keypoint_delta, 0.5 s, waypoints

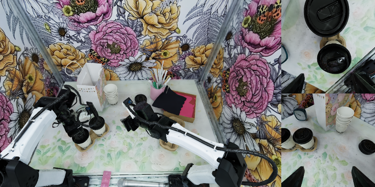R -62 656 403, -60 56 57, 69 0 72, 83. L -332 703 360, 5 99 11, 59 6 -80, 83. Camera 896, 0 77 64, 100 0 0

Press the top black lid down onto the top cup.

R500500500497500497503500504 L443456485530494539491502487
